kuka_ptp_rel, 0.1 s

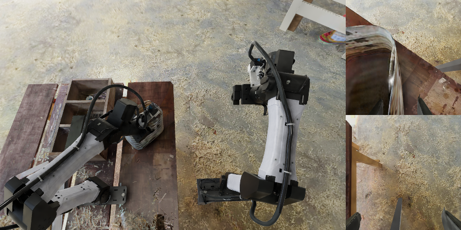R joints -14 78 99 -83 -6 -11, 279 -308 301, 48 0 -88, -2 -100 -1, 92. L joints -34 67 51 -37 14 16, 239 54 156, 36 -52 -78, -82 -58 1, 36. Camera -90 -29 866, 47 -2 -88, -4 -100 0

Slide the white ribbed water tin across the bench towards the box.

L: PTP_REL {A1 -0.08, A2 -0.38, A3 0.53, A4 -0.41, A5 -0.05, A6 -0.10}
L: GRIP(35.7)
